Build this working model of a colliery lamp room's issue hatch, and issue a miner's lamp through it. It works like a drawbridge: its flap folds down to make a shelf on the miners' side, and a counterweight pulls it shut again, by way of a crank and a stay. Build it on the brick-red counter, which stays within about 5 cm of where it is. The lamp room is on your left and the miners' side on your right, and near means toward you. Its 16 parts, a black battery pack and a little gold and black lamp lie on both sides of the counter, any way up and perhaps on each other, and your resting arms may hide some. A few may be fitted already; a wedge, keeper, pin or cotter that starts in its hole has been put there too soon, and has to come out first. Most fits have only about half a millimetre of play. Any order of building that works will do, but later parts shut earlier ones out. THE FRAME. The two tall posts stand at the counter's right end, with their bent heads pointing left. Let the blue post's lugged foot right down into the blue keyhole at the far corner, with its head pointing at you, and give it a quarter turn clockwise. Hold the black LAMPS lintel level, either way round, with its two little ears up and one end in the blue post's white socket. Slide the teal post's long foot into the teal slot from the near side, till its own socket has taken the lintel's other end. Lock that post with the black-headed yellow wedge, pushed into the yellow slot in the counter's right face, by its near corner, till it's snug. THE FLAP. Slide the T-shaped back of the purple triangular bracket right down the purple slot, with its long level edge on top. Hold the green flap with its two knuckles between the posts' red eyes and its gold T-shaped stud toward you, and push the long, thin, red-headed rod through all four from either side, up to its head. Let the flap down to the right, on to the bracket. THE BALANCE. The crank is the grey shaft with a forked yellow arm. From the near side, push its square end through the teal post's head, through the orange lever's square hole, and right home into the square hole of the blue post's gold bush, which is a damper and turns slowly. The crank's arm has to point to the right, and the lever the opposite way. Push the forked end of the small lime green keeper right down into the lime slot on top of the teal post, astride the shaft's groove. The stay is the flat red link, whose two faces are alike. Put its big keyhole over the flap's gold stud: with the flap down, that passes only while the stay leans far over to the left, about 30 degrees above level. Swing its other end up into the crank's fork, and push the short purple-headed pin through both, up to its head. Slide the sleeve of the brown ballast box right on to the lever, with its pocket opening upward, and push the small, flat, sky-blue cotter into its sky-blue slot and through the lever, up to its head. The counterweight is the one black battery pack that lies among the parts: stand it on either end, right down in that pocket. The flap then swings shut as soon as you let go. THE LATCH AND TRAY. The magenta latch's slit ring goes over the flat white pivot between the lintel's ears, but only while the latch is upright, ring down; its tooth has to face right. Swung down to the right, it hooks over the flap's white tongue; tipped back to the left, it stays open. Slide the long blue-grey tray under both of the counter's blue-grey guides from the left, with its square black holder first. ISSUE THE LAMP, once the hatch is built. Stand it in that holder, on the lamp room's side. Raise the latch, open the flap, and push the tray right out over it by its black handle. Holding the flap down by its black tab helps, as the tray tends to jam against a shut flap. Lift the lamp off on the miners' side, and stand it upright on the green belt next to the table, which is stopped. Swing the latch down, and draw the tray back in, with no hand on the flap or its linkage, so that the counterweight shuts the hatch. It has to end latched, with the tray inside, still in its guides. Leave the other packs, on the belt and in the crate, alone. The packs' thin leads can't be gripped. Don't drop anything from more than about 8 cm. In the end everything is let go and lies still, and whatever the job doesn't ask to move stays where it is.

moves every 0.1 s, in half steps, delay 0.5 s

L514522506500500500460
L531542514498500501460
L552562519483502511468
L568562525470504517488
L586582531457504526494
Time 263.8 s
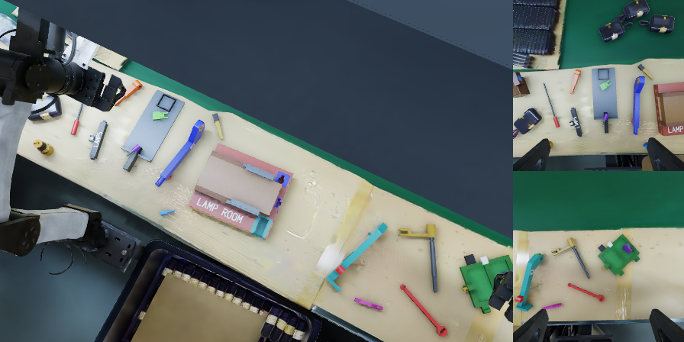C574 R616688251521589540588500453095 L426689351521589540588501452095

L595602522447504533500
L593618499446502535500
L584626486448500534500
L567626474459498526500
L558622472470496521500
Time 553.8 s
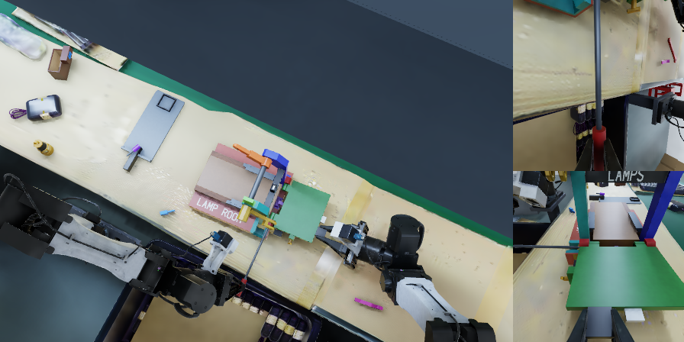C574 R537746284414535537539500592022 L493751253571570496566432469011

L510490515502492495490
L509492514502492495490
L509492514502492495490
L509492514502492495490
L509492514502494495490
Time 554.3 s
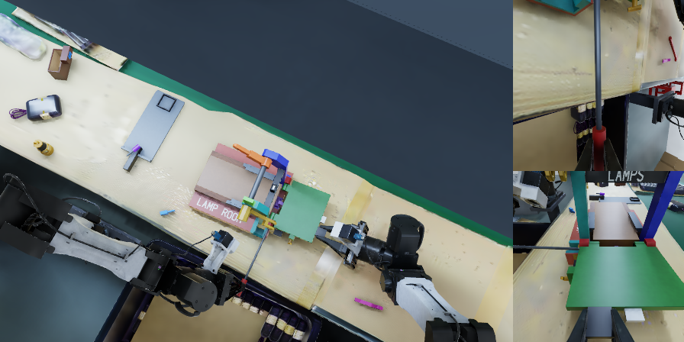C574 R537746284414535537539500592022 L493751253571571495566432469011

L506492508502494495490
L504492503502494495490
L502492499502494495490
L499492494503494496490
L497494490503494496490
L496494487503494496490
L493494481
L493496477
L489500472
L485502469
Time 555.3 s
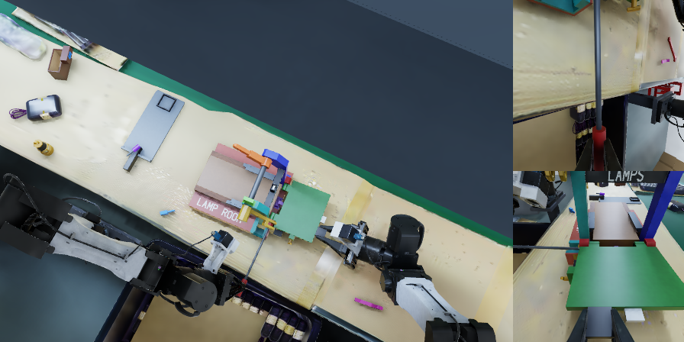C574 R537746284414535537539500592022 L494750253571570496566431469011

L484506468
L482508464496506506490
L483510466496506506490
L483512470497508508490
L482516473497508508490
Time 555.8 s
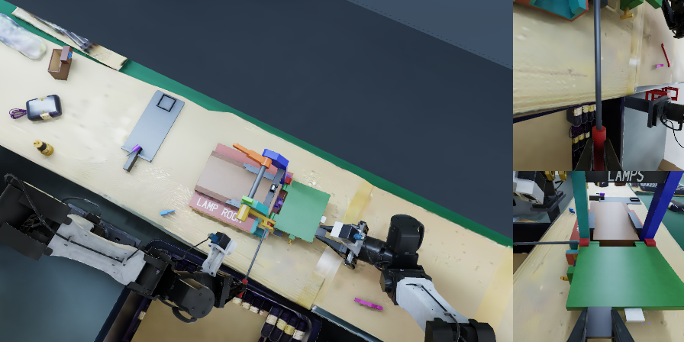C574 R537746284414535537539500592022 L494749253574567500565429471011

L482516473495508509490
L485516478495508509490
L488516484495508509490
L490516489497508508490
L492516493497508508490
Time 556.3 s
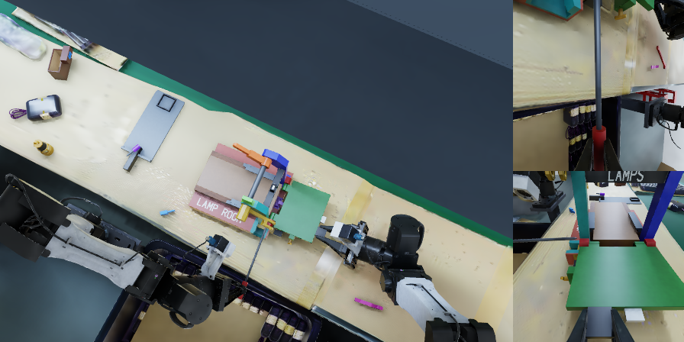C574 R537746284414535537539501592022 L494748252575566502564429471011

L494516496497508508490
L495514498497510508490
L492514493497510508490
L489514487497510508490
L489514486497510508490
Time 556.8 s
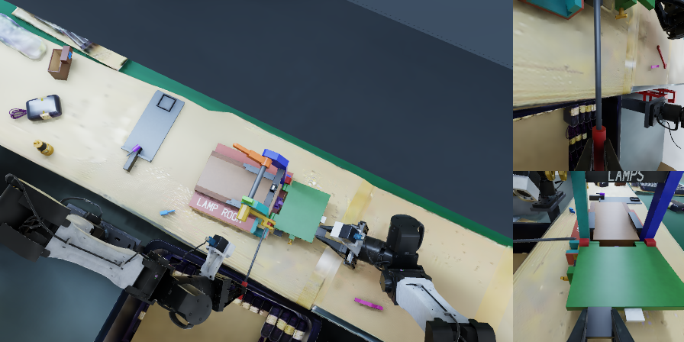C574 R537746284414535537539501592022 L494748252575566502564429472011

L489514486497510508490
L489514486497510508490
L488514484496510506490
L489514486496508506490
L489514487496506506490
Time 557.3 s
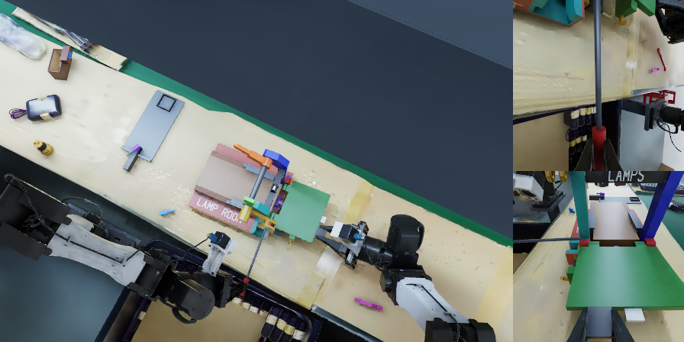C574 R537746284414535537539501592022 L495748253575567502564429472011

L488512490496506506490
L489512492498504505490
L490512494498502505490
L495508503
L499502507
L501500506
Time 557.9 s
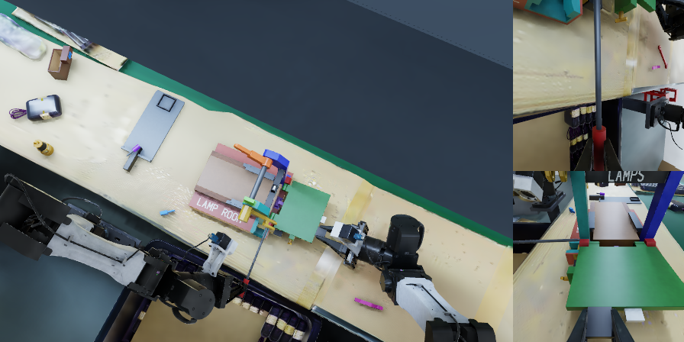C574 R537746284414535537539501592022 L495748253574567500564429470011

L503498505
L503498505
L503496505
L504496503
L504496503
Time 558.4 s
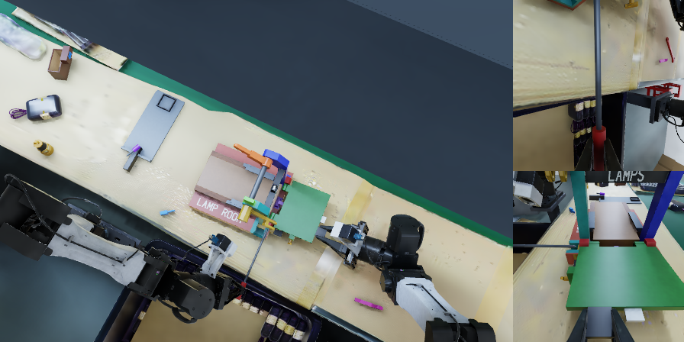C574 R537746284414535537539501592022 L493750251572570496566431471011

hold
hold
hold
hold
hold
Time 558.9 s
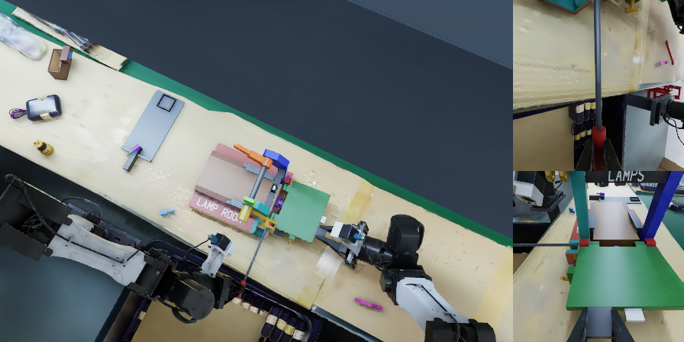C574 R537746284414535537539501592022 L493750252572569498566431471011

hold
L503498496
L502498495499502498490
L503498496
L503498496
L501498497
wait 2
L500500500
L501500502501504502490
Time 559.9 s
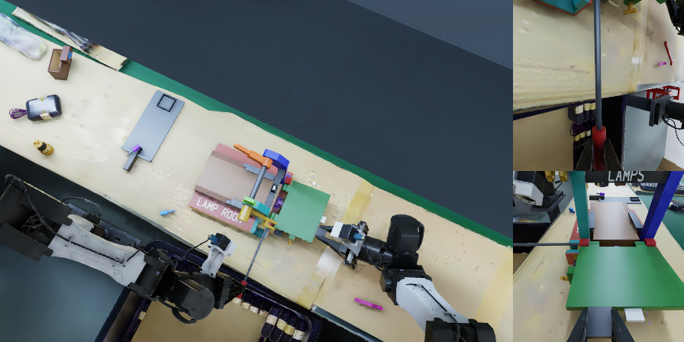C574 R537746284414535537539501592022 L494750252573569499566430471011

hold
hold
hold
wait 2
L502498504
L500498504
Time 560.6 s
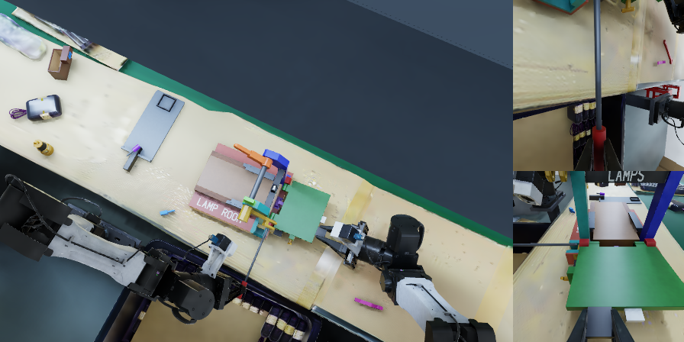C574 R537746284414535537539501592022 L494749252573569498565430470011

L500498504
hold
L501498502
L502496504
L502496504
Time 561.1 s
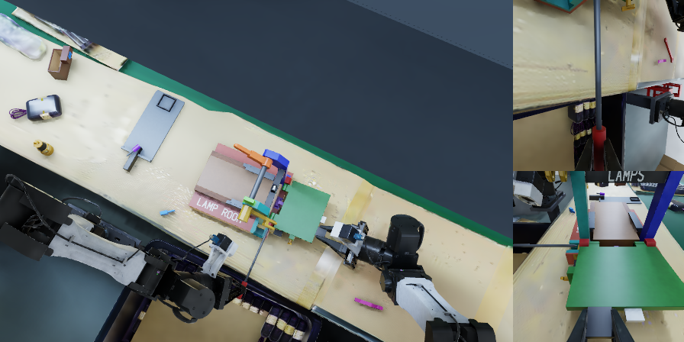C574 R537746284414535537539501592022 L494750252572569497565431469011

L502496504
L501496502
L504496503
L504496503
L504496505
L504496505
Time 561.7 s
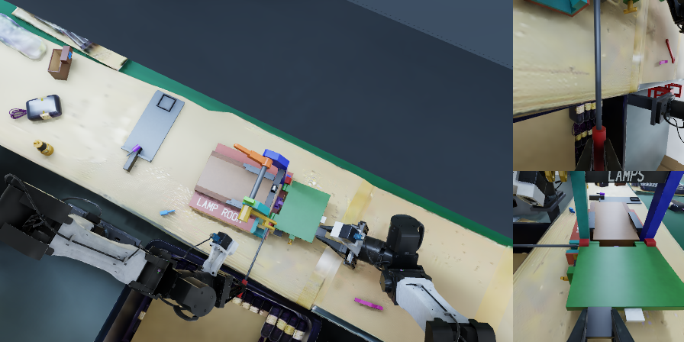C574 R537746284414535537539501592022 L494750253572570497566431469011

L504496505
L504496505
L504496505
L504496505
L504496503
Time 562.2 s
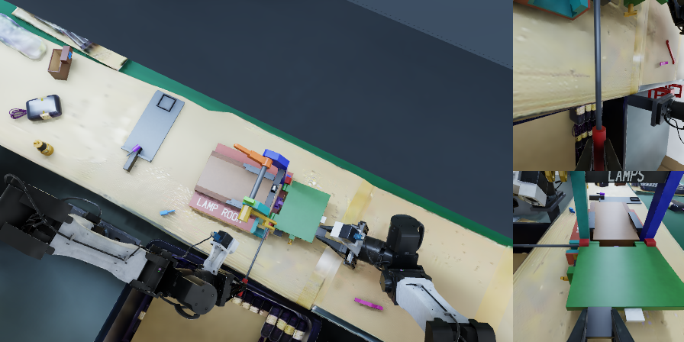C574 R537746284414535537539501592022 L494750253572570498566431469011

L502496499
L501496497
L502496495
L500496496
L501496497
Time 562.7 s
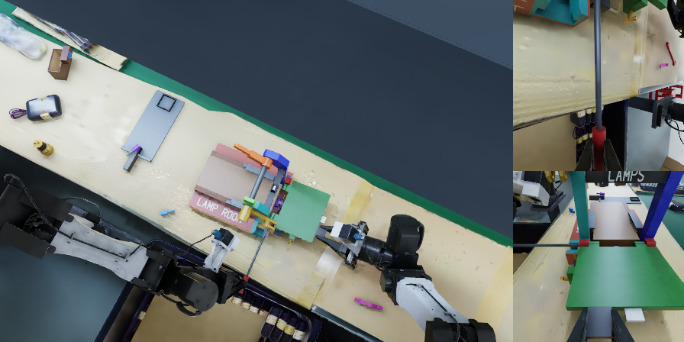C574 R537746284414535537539501592022 L495750255572570498566432468011

L501496497
L501498497
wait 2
L504498505
L508498512
L507500514
L508500516502500499490
L507502519
L506504517
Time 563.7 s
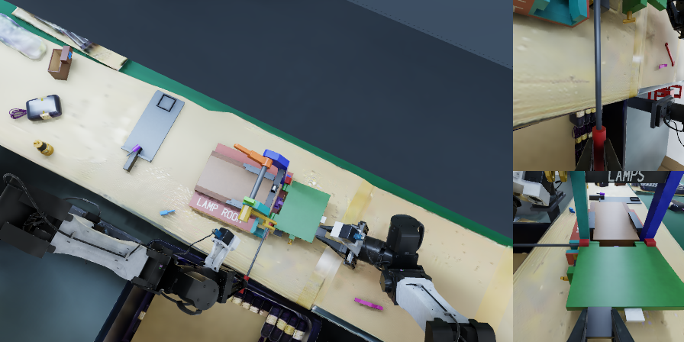C574 R537746284414535537539501592022 L495750255572570497566431469011

L507504519
L506504522
L507504519
L505506520506502499490
L508506521506502499490
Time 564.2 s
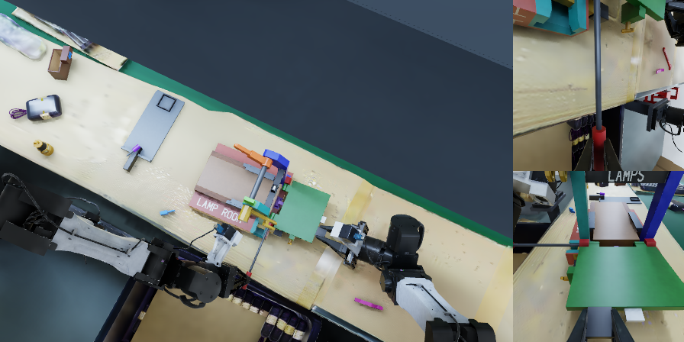C574 R537746284414535537540501592022 L497749258572569497565430472011

L507504519506502499490
L509504522505500502490
L510504524507500501490
L509504522507500501490
L510506524507500501490
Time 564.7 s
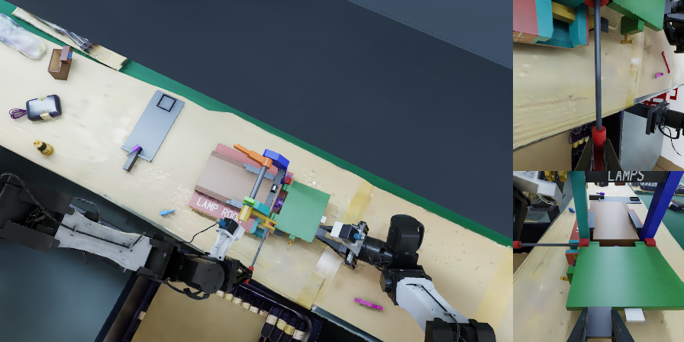C574 R537746284414535537540501592022 L498749261573569497565430472011

L512506525507500501490
L511506523507500501490
L512506525507500501490
L514506529507498501490
L514506524507498501490
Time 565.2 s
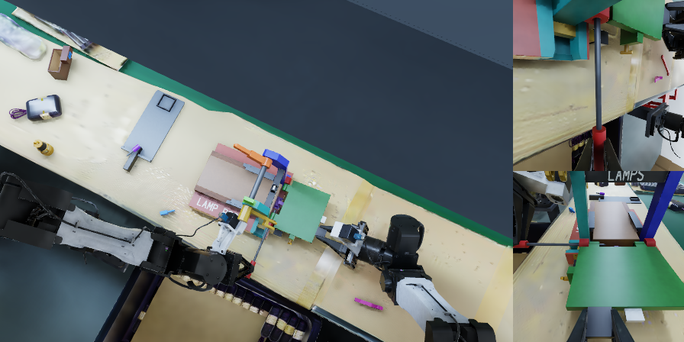C574 R537746284414535537540501592022 L499749263573569496565430472011

L515506526507498501490
L516506528507498501490
L516506528507498501490
L516506528507498501490
L518506527508496503490
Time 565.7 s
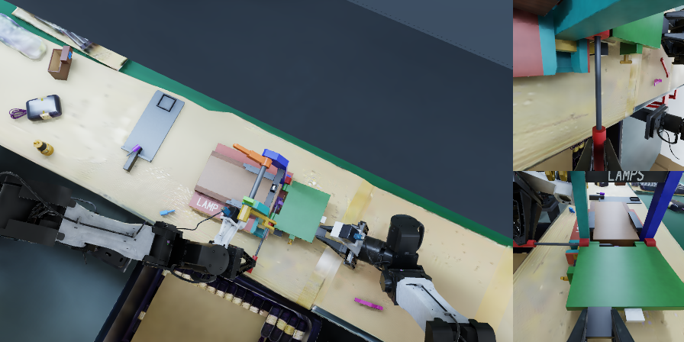C574 R537746284414535537540501592022 L500749266573569495565429471011

L518506527508496503490
L515506522508496503490
L511506517507498501490
L510506515507498501490
L511506513507498501490
